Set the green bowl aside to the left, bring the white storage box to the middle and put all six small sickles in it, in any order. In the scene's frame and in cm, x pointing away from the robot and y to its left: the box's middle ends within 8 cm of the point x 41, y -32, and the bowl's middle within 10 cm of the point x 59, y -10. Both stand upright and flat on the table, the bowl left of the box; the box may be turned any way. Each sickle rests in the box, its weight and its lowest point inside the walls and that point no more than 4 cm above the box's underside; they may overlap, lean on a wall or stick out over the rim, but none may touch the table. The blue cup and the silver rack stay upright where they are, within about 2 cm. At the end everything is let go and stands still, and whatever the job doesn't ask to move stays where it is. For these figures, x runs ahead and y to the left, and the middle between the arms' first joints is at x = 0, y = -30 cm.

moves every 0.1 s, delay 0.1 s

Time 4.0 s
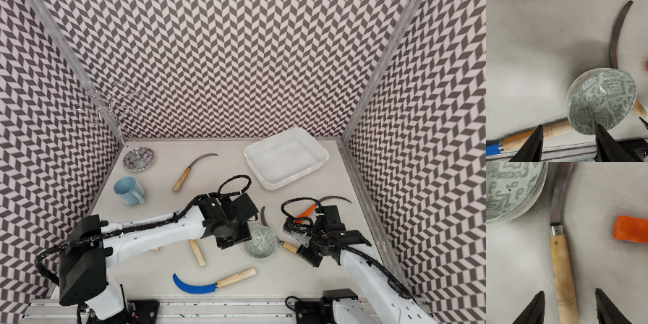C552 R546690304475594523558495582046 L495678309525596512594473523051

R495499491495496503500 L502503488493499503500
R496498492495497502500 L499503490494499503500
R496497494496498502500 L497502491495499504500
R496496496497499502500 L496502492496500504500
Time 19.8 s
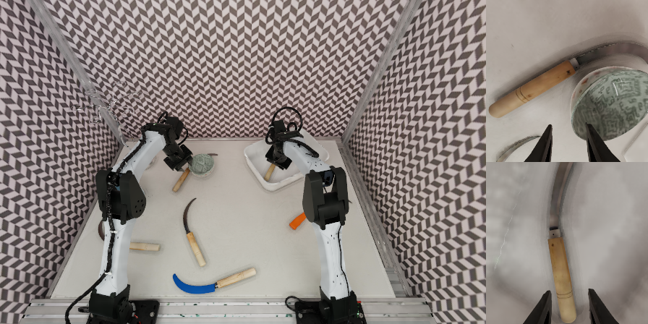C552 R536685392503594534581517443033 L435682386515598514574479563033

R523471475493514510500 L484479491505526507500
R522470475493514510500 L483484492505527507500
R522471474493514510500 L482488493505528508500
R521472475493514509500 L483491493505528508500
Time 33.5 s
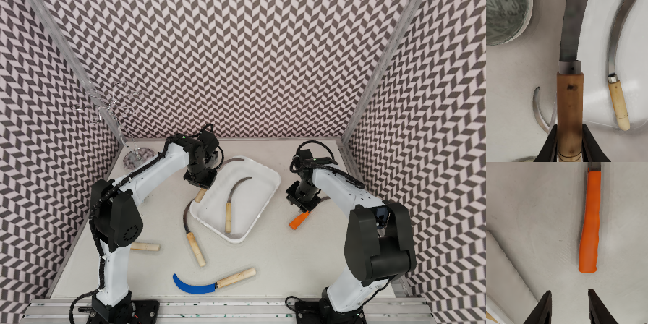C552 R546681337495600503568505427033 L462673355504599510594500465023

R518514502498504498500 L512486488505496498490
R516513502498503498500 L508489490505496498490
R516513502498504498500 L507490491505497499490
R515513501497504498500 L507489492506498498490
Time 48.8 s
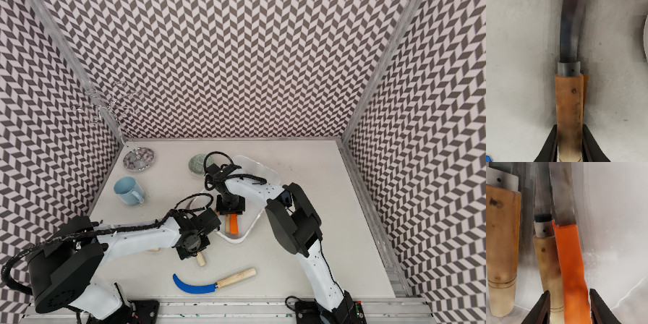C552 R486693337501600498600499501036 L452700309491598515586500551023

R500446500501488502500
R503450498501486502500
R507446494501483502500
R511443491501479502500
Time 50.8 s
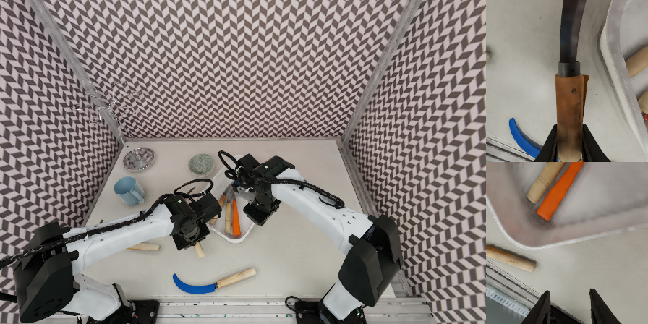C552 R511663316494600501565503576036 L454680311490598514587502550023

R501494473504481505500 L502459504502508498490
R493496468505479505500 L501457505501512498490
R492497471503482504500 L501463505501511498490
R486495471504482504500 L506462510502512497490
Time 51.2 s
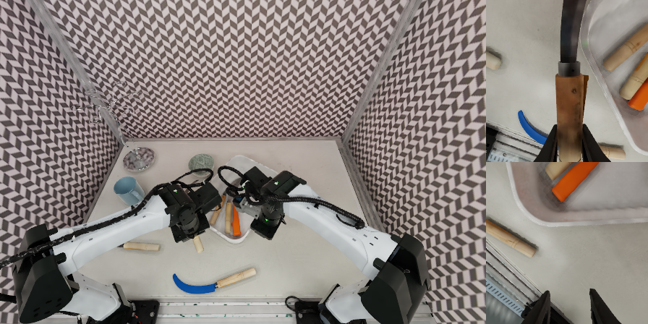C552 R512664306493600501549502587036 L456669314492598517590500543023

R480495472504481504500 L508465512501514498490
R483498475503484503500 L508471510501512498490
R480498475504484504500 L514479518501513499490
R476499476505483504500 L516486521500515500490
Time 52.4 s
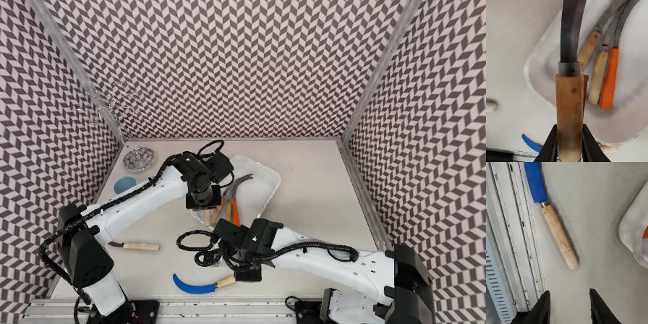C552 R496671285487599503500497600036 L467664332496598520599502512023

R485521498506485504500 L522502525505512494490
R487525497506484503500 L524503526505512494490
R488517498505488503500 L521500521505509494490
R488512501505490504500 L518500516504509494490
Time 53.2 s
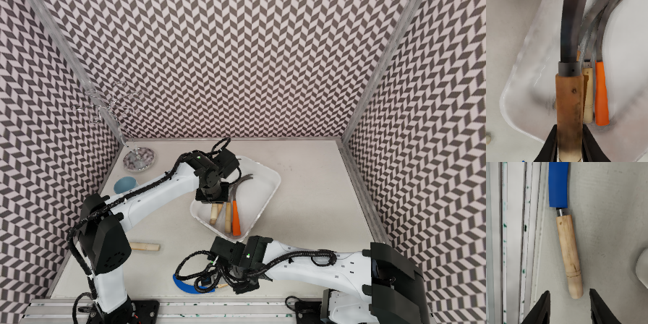C552 R492684282483598504476492597036 L473670341500598522600501495023

R494508501503493502500 L512502509504505495490
R495508501503494501500 L511504508503505496490
R495508500503494501500 L510506507502505496490
R495507500503495501500 L510505506502504496490
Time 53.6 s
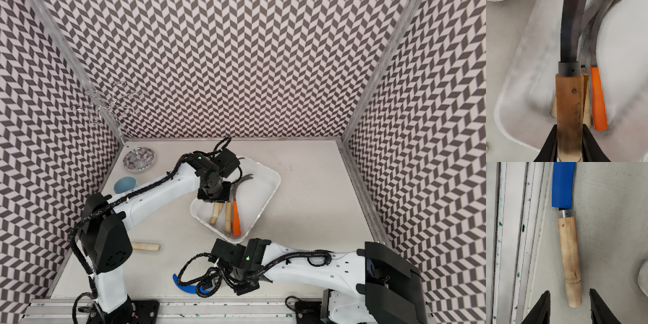C552 R492686282482598505471490595036 L474672343502597524600501491023

R496504500502497501500 L508502505502503496490
R496501501 L508499504502502496490
R497500501 L508498503502502496490
R498500501 L507498503501501496490
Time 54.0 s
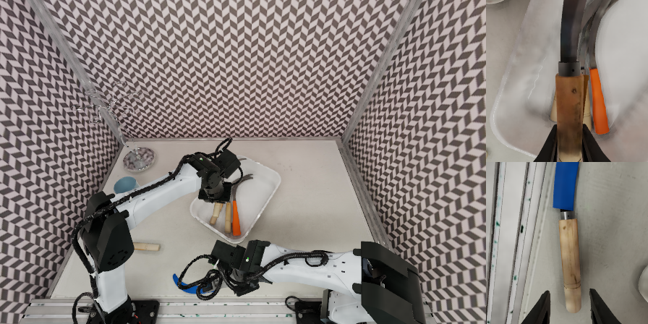C552 R491687282481598505469489594036 L475673343502597524599501490023

L507498503501501496490
L506498502501501496490
L504498502501501497490
L502498501
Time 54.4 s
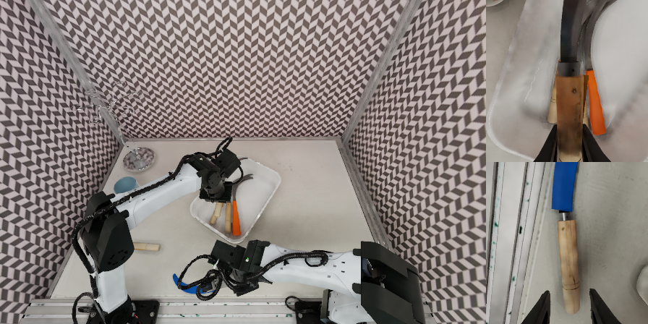C552 R491688282481598506469488594036 L476673344504597525599498489023

L501497500
L500497500
L500497500
L500497500
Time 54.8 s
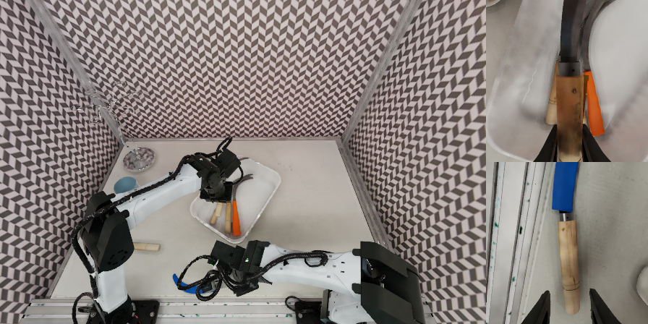C552 R491688282481598506468488594036 L476673344505597525599497488023

L500497500
L500497500
L499497500
L500497500
L500497500
L500497500
L500497500
L500497500
L500497500
L500497500
L500497500
L500498500
L500497500
R499505500500500500510 L500507500
R497511501500500500510 L500518500
R497517501500500500506 L500531500
R497520501 L500537500
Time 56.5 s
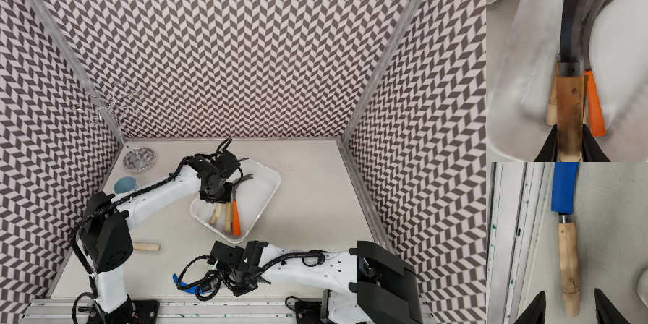C552 R490689282481598506468488594045 L476675344505597525599497488023

R497518502 L502535503
R496511502 L504525505
R496508502 L505523506
R497508502 L504524504
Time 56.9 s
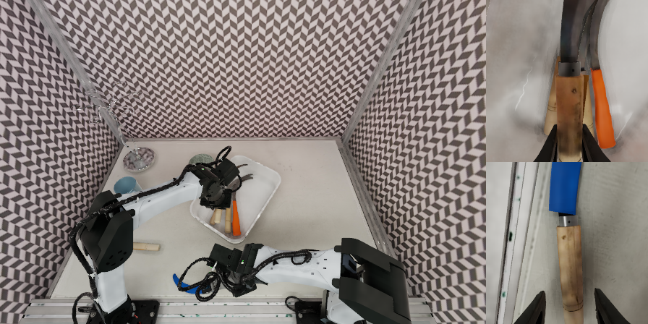C552 R490694283481598506468489594045 L476682343506596526599497488023

R499509502 L502527502
R500509501500501500500 L500528501
R500508501 L500527501
R500507502 L500528500
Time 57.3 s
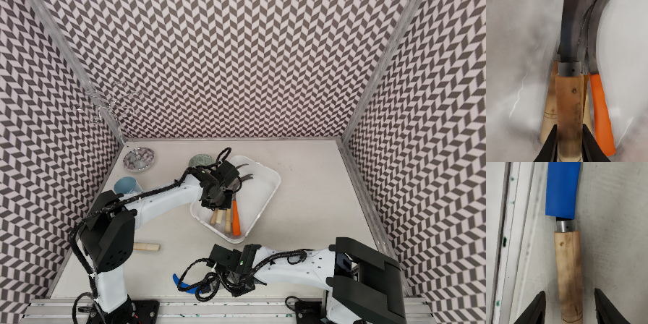C552 R489696283481598506468488594045 L476685344508596527599495488023

R500507501 L500529500498500502490
R501507501 L499531499497500503490
R501506501 L499530499497500503490
R502504501 L498527499497500503490
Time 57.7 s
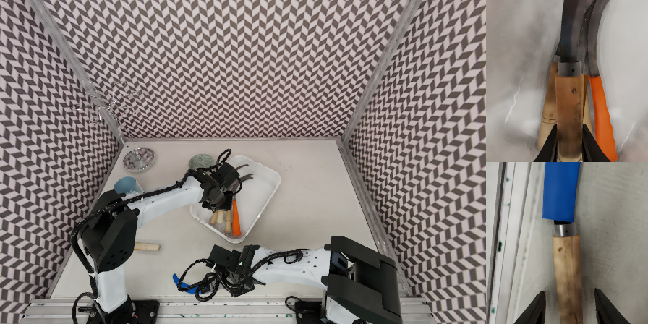C552 R488698283481598506468488594045 L477687344508596527599495488023

R502503501 L498524498497500503490
R502502501 L498522498498500503490
R502502501 L498521498497500503490
R503502501 L498521498497500503490
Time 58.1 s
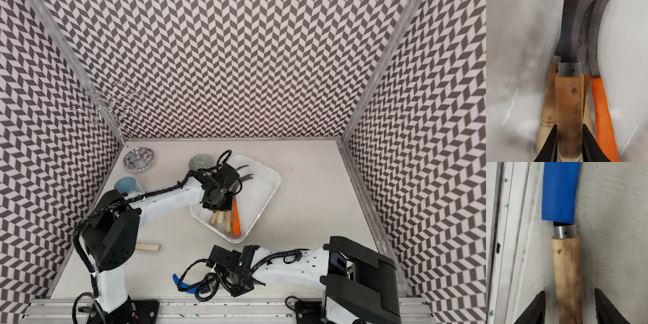C552 R488698283480598506468488594045 L477689344508596527599495488023

R503502501 L498518498497500503490
R502502501 L498512498
L499504499
hold
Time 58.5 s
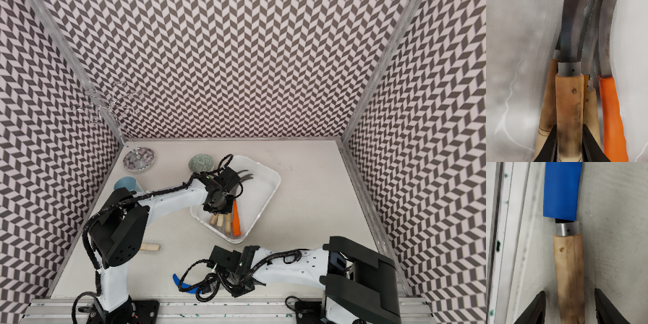C552 R489699283481598506468488594045 L476694343505597525599497488023

hold
hold
hold
R500500500500500500460 L500499500501500500514
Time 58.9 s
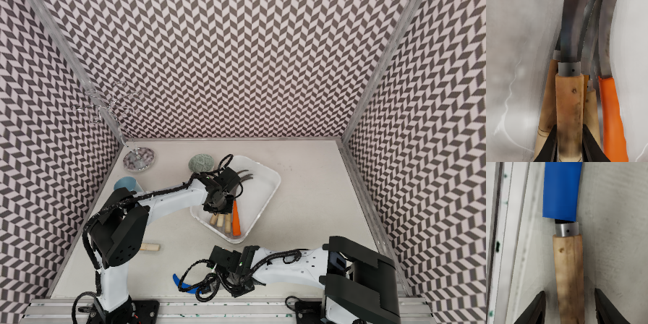C552 R489699283481598506468488594045 L476693344506597525599497488023

R500500500500500500460 L500499500501500500511
R500500500500500500476 L500499500500500500509
R500500500500500500478
R500500500500500500478 L498499499
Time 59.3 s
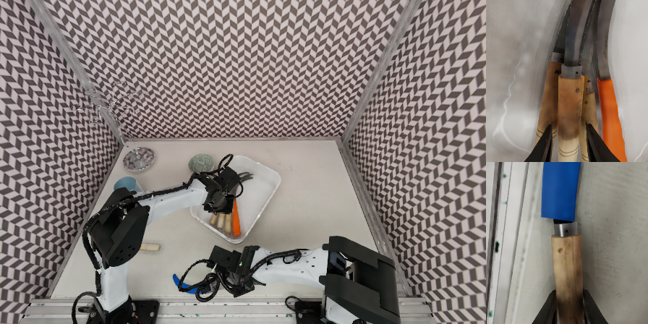C552 R489699283481598506468488594023 L477693344506597525599497488033

R500500500500500500478 L498499499
L498488495
L497476493
R500489500500504500490 L496460489499494499500
R500478500499508500490 L496444488500489496500
R500468501498516500490 L495437487499483494500
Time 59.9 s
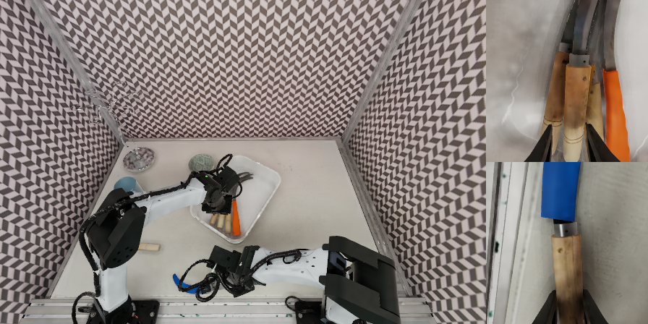C552 R489699283482598506470489595023 L475688342504597523600498492033

R499459503498522500490 L492441484498480494500
R497454506499526502490 L484452479495478495500
R497453508499528502490 L478460475493477496500
R499455509499529502490 L471467473492476496500
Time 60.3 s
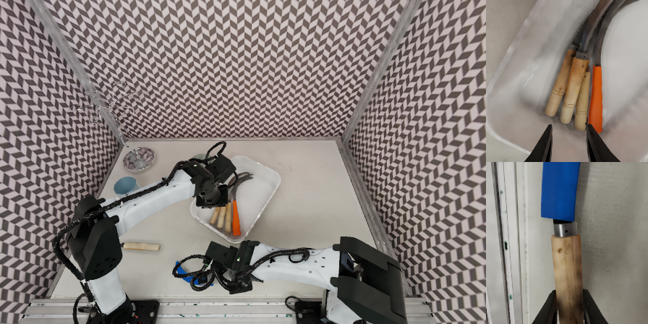C552 R489691284485599506488492599023 L472673339505597524599493508033

R501456511499530501490 L468470474493476495500
R502458514499530502490 L463477475494475494500
R502458517499531502490 L458488474493475495500
R503460521500531502490 L456499474492476496500
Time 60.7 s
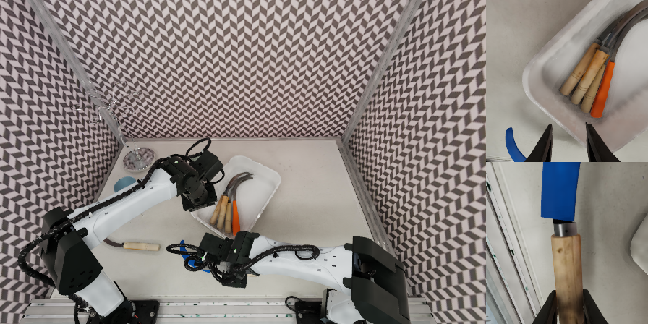C552 R489681286488599508515494599023 L462664333504598522595490530033

R503462524500530502490 L458504476492476495500
R503468527500530502490 L460508479493476495500
R504474529500529501490 L462509480493477495500
R504482530500529500490 L464511482494477495500
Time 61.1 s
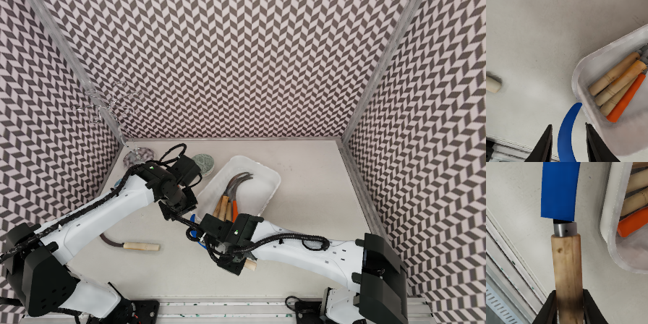C552 R489671295489599510546496589023 L445667326500599515583491555033

R503485531501529501490 L465513484495477494500
R502487533501529501490 L466515485496477494500
R501487534502529502490 L467515486496478494500
R500488535503529503490 L468515487497478495500
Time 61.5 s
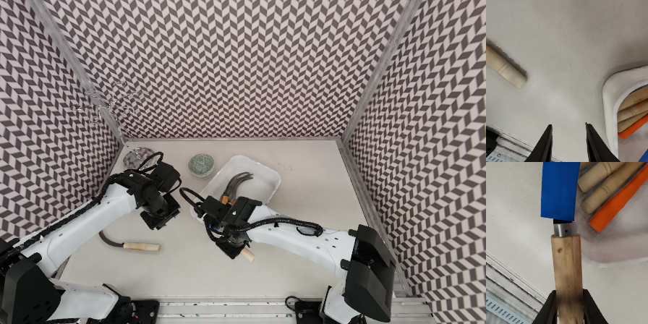C552 R490670305493599511569497572023 L431672321499599510567493574033

R501490535503528503490 L468516488497478495500
R501492535503528503490 L468516488497478496500
R500494536504528503490 L468516488497478496500
R499495536504529503490 L468516488497478496500
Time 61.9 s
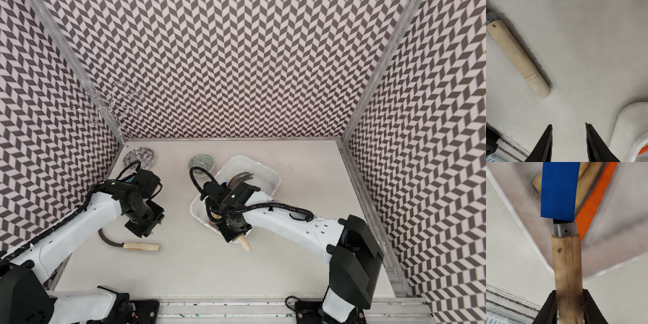C552 R491670313495599513585497553023 L420677318498600507550495586033

R499495536504529503490 L468517488497479496500
R499493527505521503490 L480511492498485496500
R500493525505519502490 L483510493499487497500
R499493523505518502490 L485509494500488497500
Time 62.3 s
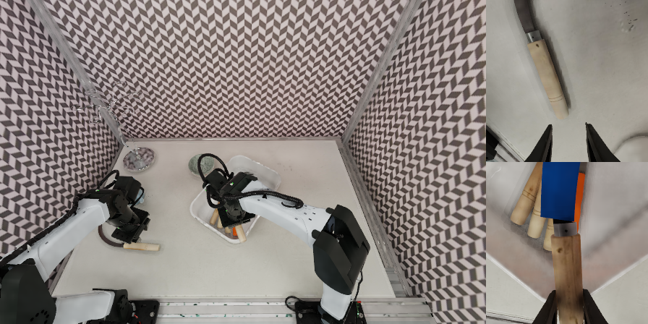C552 R491672322498599514595498530023 L409682314498600503531498595033

R498493526505518503490 L482510492499487497500
R500493521505514502490 L488506494499490497500
R500492519505512502490 L492504496500492497500
R498490518506511502490 L494505496499493497500
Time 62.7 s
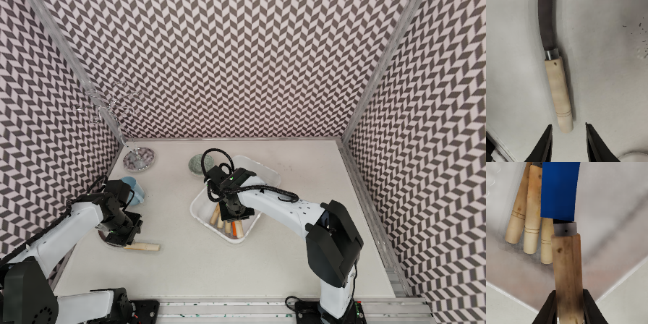C552 R491674326499599514599498516023 L402685312498600502520499598033

R497490518506510502490 L493506495499493497500
R498491518506509502490 L494506495499494498500
R498491517505509502490 L496506495498495498500
R498491517505508502490 L496505495498495498500
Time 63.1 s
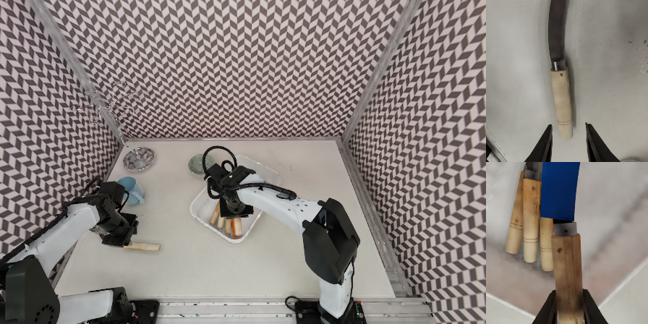C552 R491674329500599515600499507023 L399686312498600502514499599033

R498491516506508502490 L495505495498494498500
R499491515506507501490 L495507494498494498500
R498490514506506501490 L497506494497496497500
R498490513505504501490 L500505495498497497500
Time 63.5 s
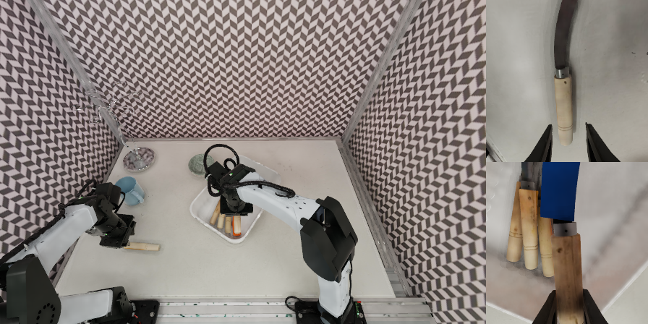C552 R491675331500599515600499502023 L396687311498600502509498600033

R498489511505503501490 L502504496498498497500
R499489510505502501490 L504503497498499497500
R499489509505502501490 L504503496498499497500
R499489509505502501490 L504503496498499497500
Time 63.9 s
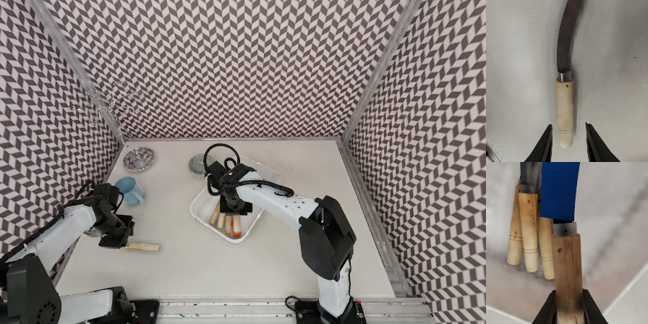C552 R491675332500599516600500500023 L396687311498600502508498600033

R499490508504502501490 L503503496498499498500
R499492506503501501490 L502502497
R500495503 L502501498
R501498501 L501500498
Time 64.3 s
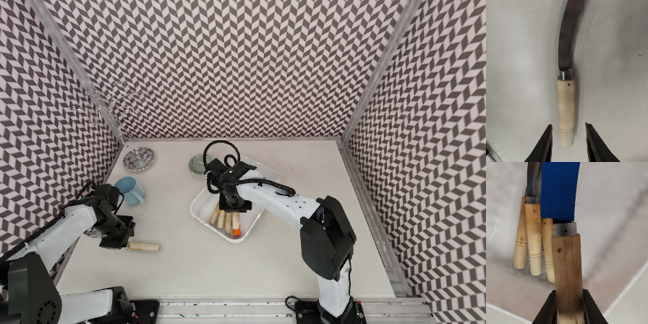C552 R491672334500598519600500499023 L397688311500600501508499600033

hold
hold
hold
hold
hold
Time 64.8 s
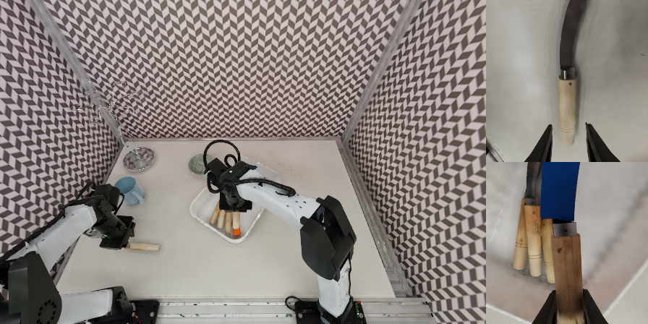C552 R491672334500598519600500499023 L397688310500600500507500600033

hold
hold
R500513499 L504508500500501500513
R500526499 L508515500500501500513
R500526499 L507515501500501500508
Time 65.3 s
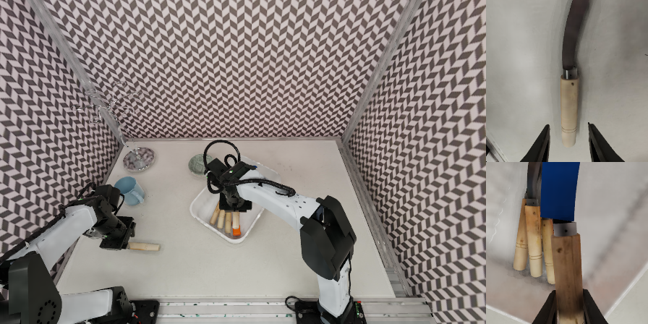C552 R491675334500598519600500499023 L398690309500600498507502600045

R499526500 L505516505
R497523503 L502514508503500501500
R498526502 L502514508504500501500
R499526500 L502513508503501501500
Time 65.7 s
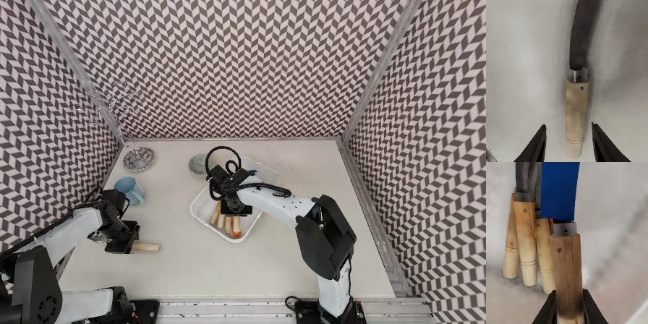C552 R491681333499598520600501499023 L399695308500600497507503600045

R499524501 L501510509503501501500
R498522501 L500509508503501501500
R499522500 L500507507503501501500
R500523498 L500507506
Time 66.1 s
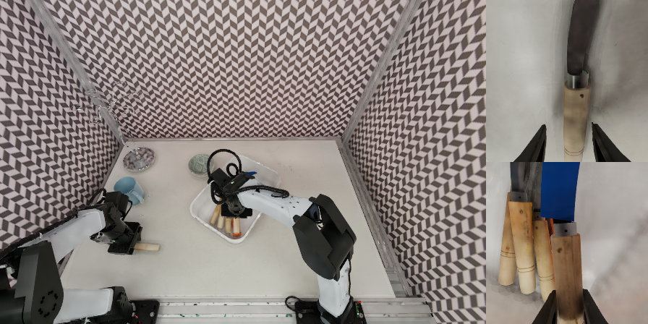C552 R491684334498598521600502499023 L399697308500600498507502600045

R502524497498500498490 L501507506
R502524497498500497490 L501507506
R501521498498500497490 L501505506
R501517498498499498490 L500503506
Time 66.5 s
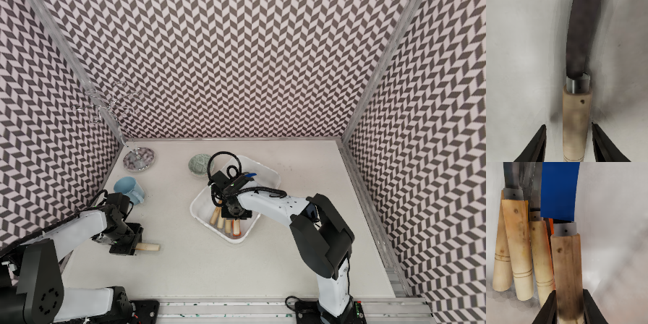C552 R491687334498598521600502499023 L399699309500600498507502600045

R502515497 L500502505
R502513497 L500502504
R502512497498500498490 L500502504
R502512497498500498490 L500502504
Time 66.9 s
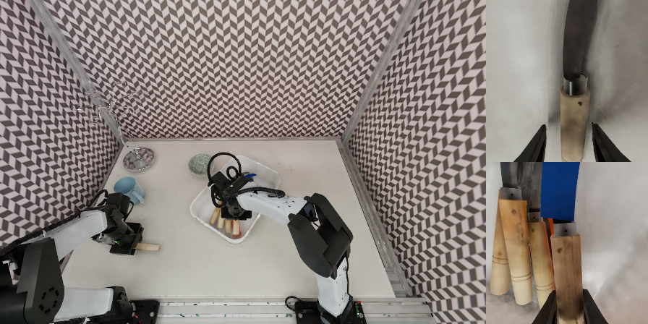C552 R490688334498598522600502499023 L399699309500600499507501600045

R502511497498500498490 L500501503
R502509497 L500501502
R501505498
hold
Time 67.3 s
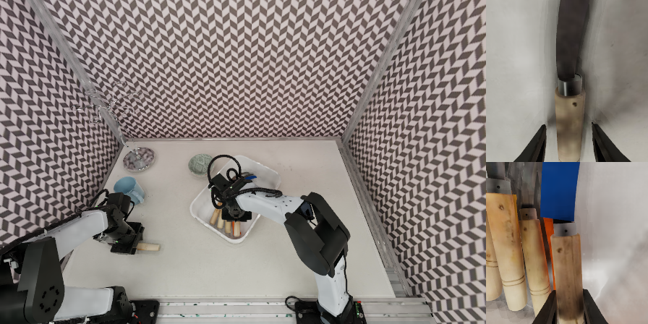C552 R491691334500598520600501499023 L400700310500600500508500600045

hold
hold
R500499499500500500514 L499500499500500500460
R500499499500500500511 L499500499500500500460
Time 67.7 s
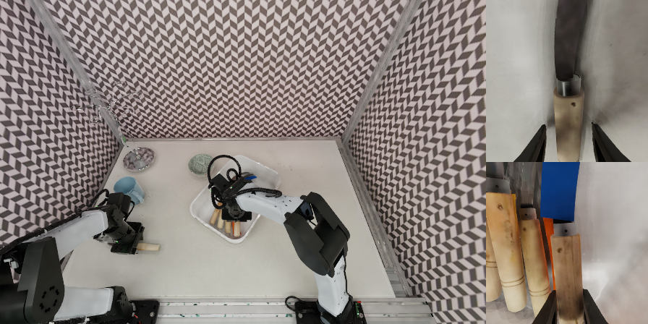C552 R491691334500598520600501499023 L400700310500600500508500600035

R500500500500500500509 L499500500500500500476
R501500499 L499500500500500500478
L499500500500500500478
L500500500500500500478
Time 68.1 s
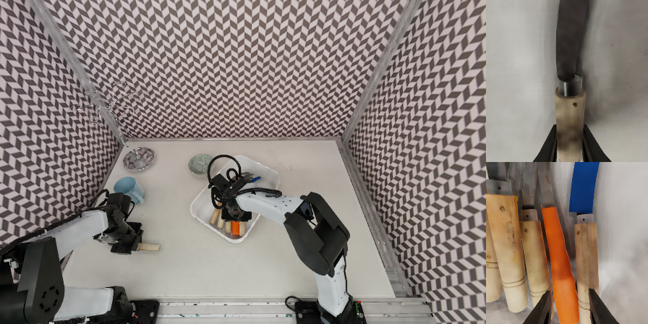C552 R491691334499598520600501498034 L400700310500600500508500600024

R501491497 L500500500
R501482495
R503469492 L500486500500503500490
R503455492 L500472501500506500490
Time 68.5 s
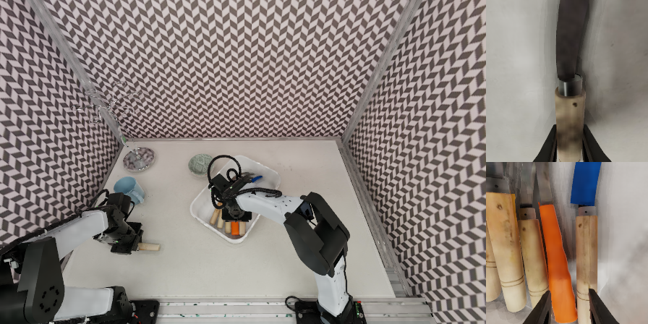C552 R492690333501598519600499498034 L400700310500600500508500600024

R508447491 L501453501501513501490
R515446489 L502438504503519501490
R524458487 L503436503503522502490
R529468487 L506441497500523502490
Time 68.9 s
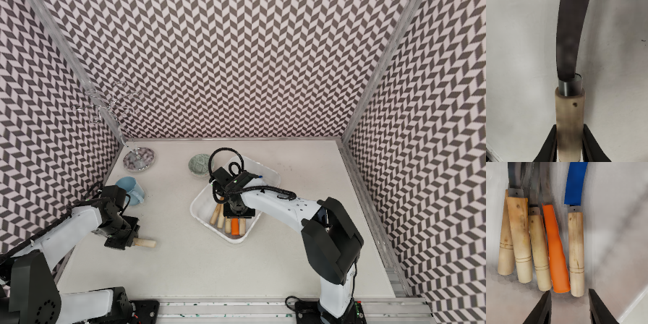C552 R495676331499598521600502498034 L400685313499600504521496598024

R528479489 L507453492497521501490
R531485489 L509455493497520501490
R532487489 L510452496499520501490
R529487490 L511454498500519502490
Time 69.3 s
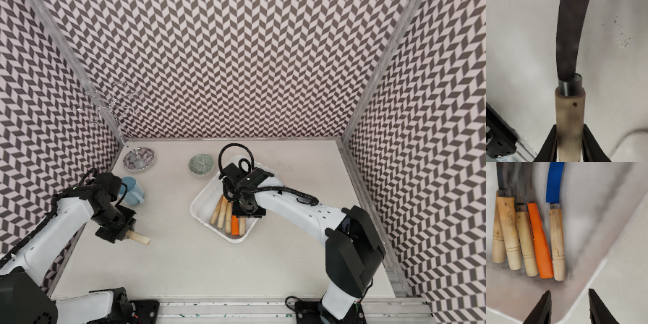C552 R504672329500598521600501497034 L402673313498600502540499591024

R529486491 L516455501501519502490
R529487490499497501500 L522458502500520502490
R527490490498497502500 L522463502500518502490
R527490490498497502500 L527476506499517502490
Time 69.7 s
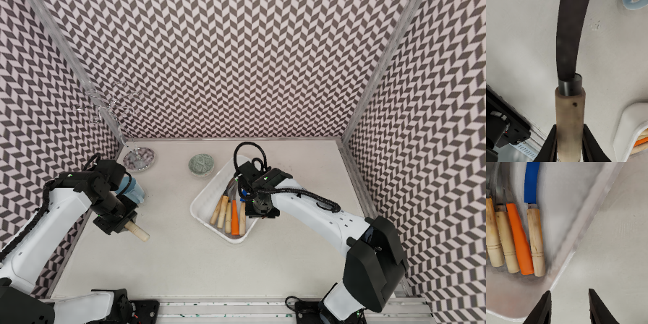C552 R513669327501598521600500496034 L408661315498600504556498583024

R527491489498497503500 L531487508499517502490
R524492489498497502500 L531492510499516502490
R525493489498497503500 L533495514501515502490
R525493490498497503500 L534497517503515502490
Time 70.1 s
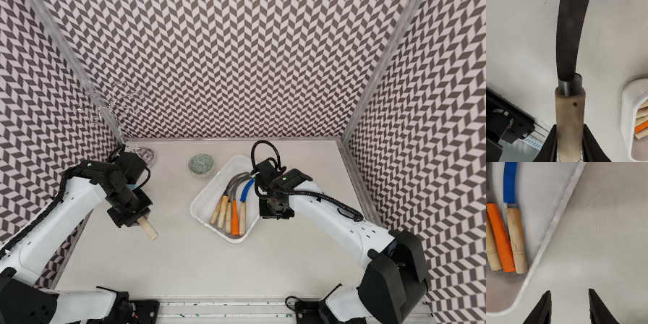C552 R522667326501598521600500496034 L418659317496600502571501570024

R524495489498497503500 L533498517503514501490
R525494489498496503500 L535499520504515501490
R525495489498496503500 L537499523505516501490
R523495490498496503500 L536499522506515500490
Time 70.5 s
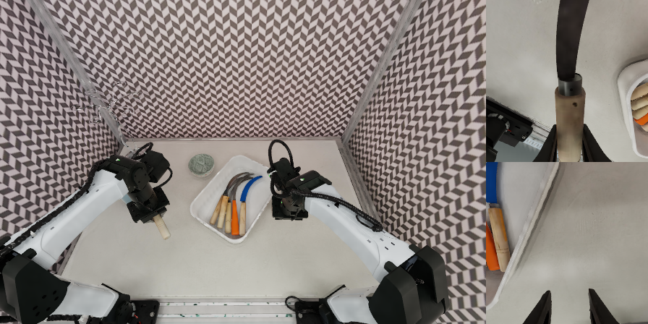C552 R532666324501598521600500495034 L429662321494600501582504557024

R523496489498496503500 L537499523505516500490
R524496489499495503500 L538499523505517500490
R522496489499496503500 L537498523505516500490
R522495490499495503500 L538500522505517500490
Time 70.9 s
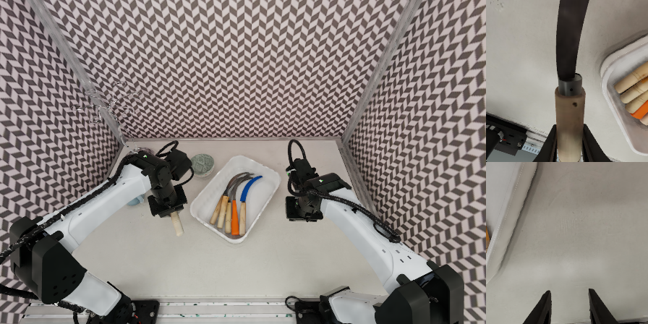C552 R544665322502598521600500494034 L443665327493600503591505540024

R522495490499495504500 L539500522504518500490
R521497490498495504500 L537498521504517500490
R511498491498495503500 L539499522504517500490
R500498494499494503500 L539499521504518501490
